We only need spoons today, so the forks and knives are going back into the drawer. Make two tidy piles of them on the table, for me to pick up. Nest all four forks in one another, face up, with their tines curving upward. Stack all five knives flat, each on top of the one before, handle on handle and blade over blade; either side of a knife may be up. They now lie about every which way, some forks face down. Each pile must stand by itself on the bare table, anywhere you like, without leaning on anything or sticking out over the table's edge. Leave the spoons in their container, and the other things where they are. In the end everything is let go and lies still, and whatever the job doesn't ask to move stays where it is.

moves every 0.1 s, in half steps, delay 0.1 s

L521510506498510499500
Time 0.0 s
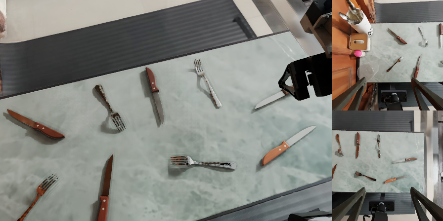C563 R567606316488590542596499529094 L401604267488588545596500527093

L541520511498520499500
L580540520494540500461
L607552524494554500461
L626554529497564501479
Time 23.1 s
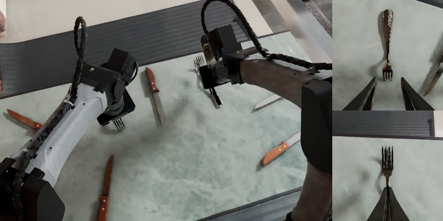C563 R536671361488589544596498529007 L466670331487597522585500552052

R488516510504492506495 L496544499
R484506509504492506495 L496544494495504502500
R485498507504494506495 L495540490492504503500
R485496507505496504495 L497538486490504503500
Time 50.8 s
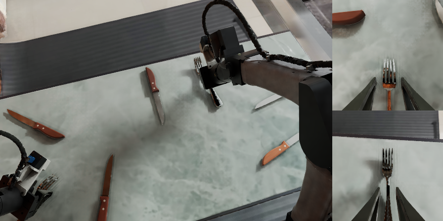C563 R535673363483588545594501533034 L423677277522590538586501449052

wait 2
R496476499
R492452499
R460418498496502499514
R429382501496504499514
R387396498493510497508
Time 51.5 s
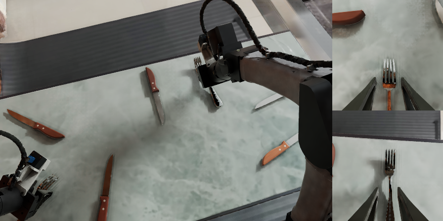C563 R531668363483588543594502534044 L423677277522590538586501449052

R368442486483516494500
R371506472470520489500
R383546464463524484500
R417554466466524483500
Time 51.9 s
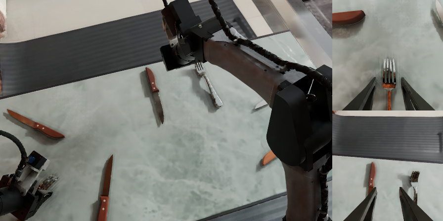C563 R504656365480588543594504534048 L423677277522590538586501449052

R439540475474524484500
R476532478483520487500
R498532484489516489500
R517524483492512488500
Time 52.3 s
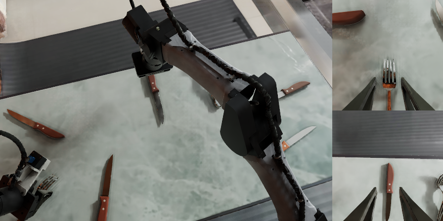C563 R489663363486593534596504528048 L423677277522590538586501449052

R517514494495510492500
R517508496497508492500
R513502499498506493500
R511496500500506494500
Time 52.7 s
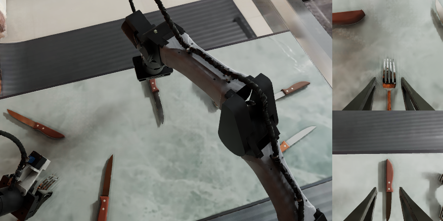C563 R490666361489594531597503526048 L423677277522590538586500449052

R510496502502504494500
R510496502501504496500
R511498500500504496500
R511498500500504496500
R509498499500504496500
R509496499500504496500
R511498500500504496500
R509498499500504496500
R508496501501504496500
R508498501501504496500
R506512507
R504528512
R502544516
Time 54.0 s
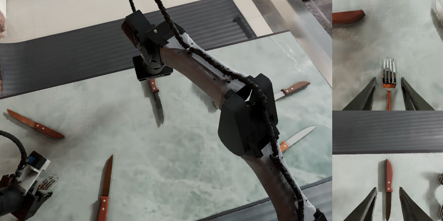C563 R490666362489594532597503525048 L423677277522590538586500449052

R503558520
R505556521
R505550521
R506534519
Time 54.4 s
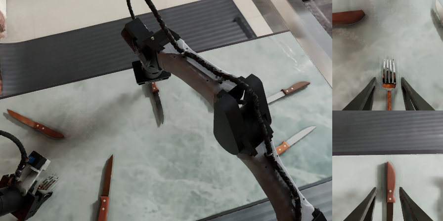C563 R489674363490595531597502525048 L423677277522590538586500449052

R506520519
R506506517
R505498515
R508498514
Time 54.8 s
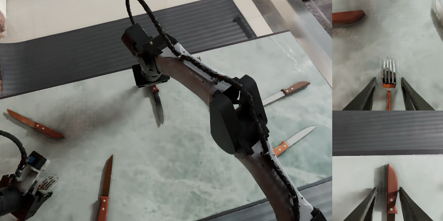C563 R488678364490595531597502525048 L423677277522590538586500449052

R508500512
R508498512
R509498510
R509498510
R509498510
R509498510
R511498511
R509498510
R509498510
R509498510
R509498510
R509498510
R510498508
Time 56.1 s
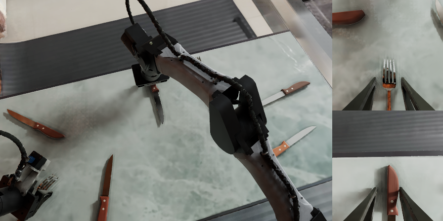C563 R488678364489594531597503525048 L423677277522590538586500449052

R511498504
R510498502
R506500500
R505500498
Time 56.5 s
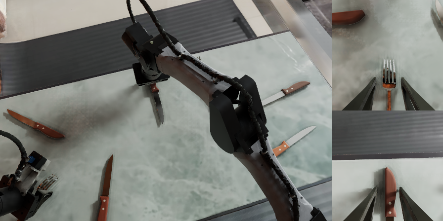C563 R489678366490594532597502524048 L423677277522590538586500449052

R503500497
R503500497
R503500497
R503500497
R503500497
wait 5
R500498500500498500460
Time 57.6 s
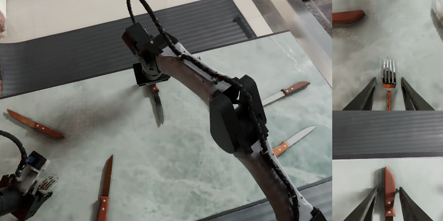C563 R489678365491594532597501524048 L423677277522590538586500449052

R500498500500498500460
R500498500500500500472
R500498500500498500481
R500498500500498500481
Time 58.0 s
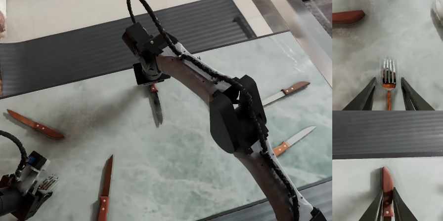C563 R489678365491594532597501524021 L423677277522590538586500449052

R500498500500498500481
R502476494
R503452486
R509414459500484500490
R513376432500470500490
R512376391503432503490
R498388371506398511490
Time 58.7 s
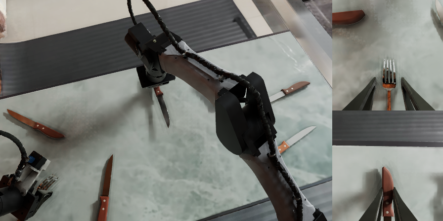C563 R494674359494596527595498530021 L423677277522590538586500449052

R488424348506370513490
R472450348507352515490
R467468344506344517490
R471470339506340517490
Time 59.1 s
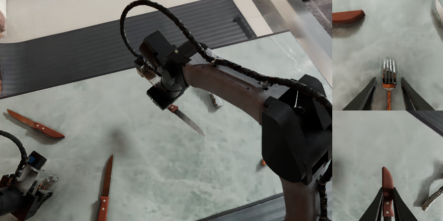C563 R499665335481597515564500576021 L423677277522590538586500449052

R475466334506338519490
R479464329506338519490
R489466322502338518490
R500472314499340515490
